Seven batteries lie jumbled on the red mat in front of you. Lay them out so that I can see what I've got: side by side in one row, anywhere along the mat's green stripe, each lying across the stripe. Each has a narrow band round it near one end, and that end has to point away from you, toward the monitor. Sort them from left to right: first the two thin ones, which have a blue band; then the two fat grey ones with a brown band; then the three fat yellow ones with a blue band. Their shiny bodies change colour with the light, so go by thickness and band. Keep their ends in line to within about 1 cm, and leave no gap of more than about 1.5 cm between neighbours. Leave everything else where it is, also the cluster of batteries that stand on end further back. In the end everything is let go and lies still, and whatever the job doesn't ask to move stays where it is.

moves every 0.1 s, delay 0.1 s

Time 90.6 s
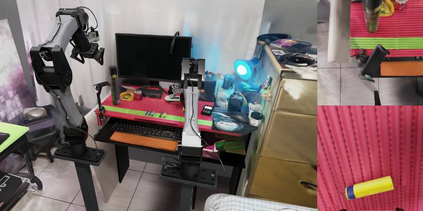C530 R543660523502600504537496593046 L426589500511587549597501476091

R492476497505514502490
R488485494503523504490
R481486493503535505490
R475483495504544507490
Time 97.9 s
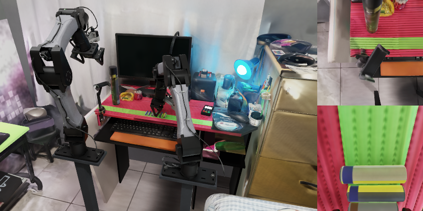C530 R500663514487599504475501403058 L426589500511587549597501476091

R517464502507499500500
R542478509503496496507
R565483517502494493507
R585485526502492490500
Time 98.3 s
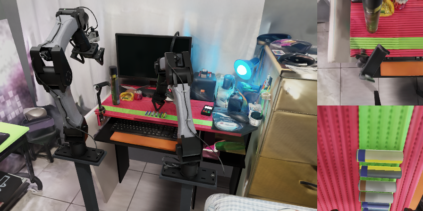C530 R504655515486599509478506402063 L426589500511587549597501476091

R593495525499490487500
R578505514496489487500
R560506506495489489500
R534502498495492492500
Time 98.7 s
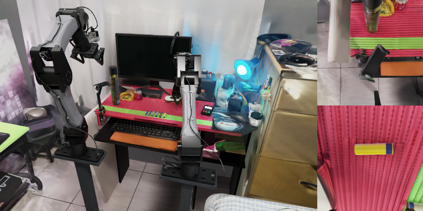C530 R531652526494599511484510402065 L426589500511587549597501476091

R517498497497495495500
R508498495498497496500
R507499496498498497500
R507500497499499497500
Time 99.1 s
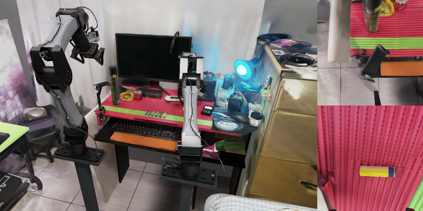C530 R536652526496600509490508401065 L426589500511587549597501476091

R507500498
R506500499
R504500499
R502500499
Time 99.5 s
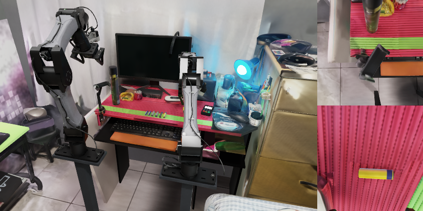C530 R537652525498600508491508401065 L426589500511587549597501476091

hold
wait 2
R501508499498501500500
R502517499497501500500
R502526499495501501500
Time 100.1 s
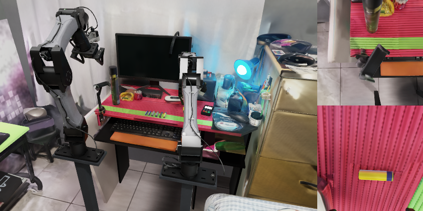C530 R537652525499600508491508401065 L426589500511587549597501476091

R502534498493501501500
R501534499493501501500
R502528501495501501500
R502517504
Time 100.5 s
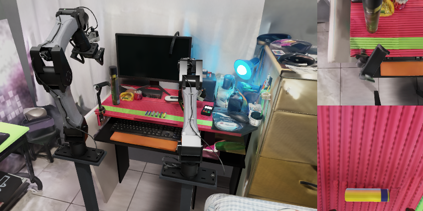C530 R537662523499600499491499400065 L426589500511587549597501476091

R502509506
R502505507501501500500
R502505507
R502505507
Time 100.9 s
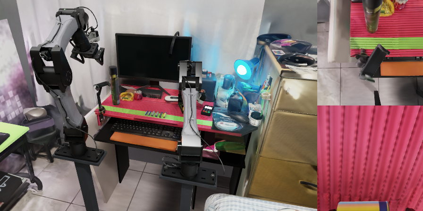C530 R537665523499600497491497400065 L426589500511587549597501476091

R502503505
R502502505
R502501505
R502501505
R502501505
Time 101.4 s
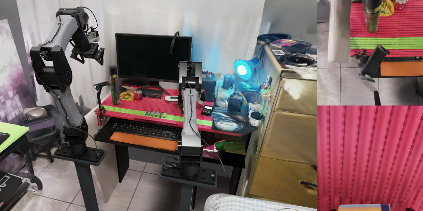C530 R537666523499600497491497400065 L426589500511587549597501476091

R502501504
R502501503
R501500502
hold
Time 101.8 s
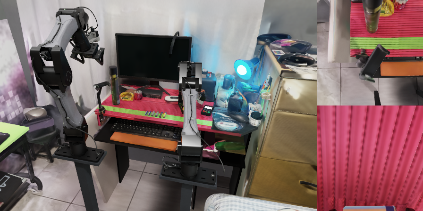C530 R537666524499600497491497400065 L426589500511587549597501476091

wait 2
R500500501500500500493
R500500501500500500493
R500500501500500500486
R500500499500500500486
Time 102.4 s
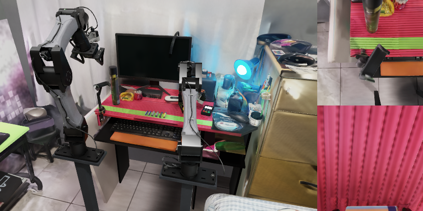C530 R538666525499600498491498400056 L426589500511587549597501476091

R500501499500500500486
R500501499500500500486
R500501499500500500493
R500501499500500500493
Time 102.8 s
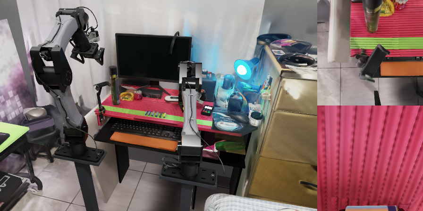C530 R538666525499600498491498400047 L426589500511587549597501476091

R500485499503500500493
R500469499506500500490
R500461499508500500490
R500452501509500500490
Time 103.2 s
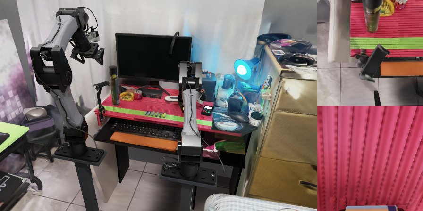C530 R538666524499600498491498400047 L426589500511587549597501476091

R499452504510498500490
R498458503509495500490
R495468499507486499490
R493476496505476498490
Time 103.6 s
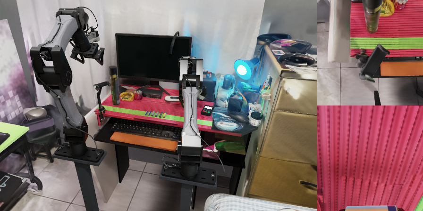C530 R538658525499600504492504400047 L426589500511587549597501476091

R489479494504463497490
R486478496505454497490
R483477495506443496490
R479476495507435495490
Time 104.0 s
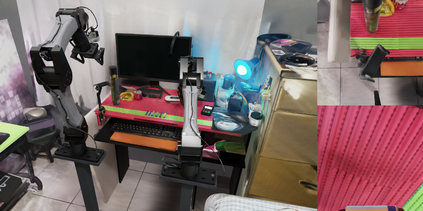C530 R537658521499600502522502403047 L426589500511587549597501476091

R476476494507427495490
R476476495507421494490
R476477495507417494490
R476478494508415494490
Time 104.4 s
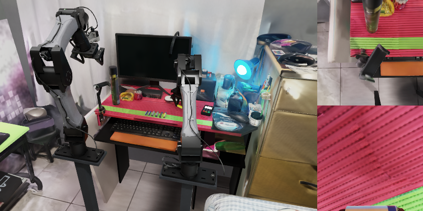C530 R531658517499600502578502438047 L426589500511587549597501476091

R476478494508414494490
R476478494508414494490
R477478496509416494490
R477479496508418494490
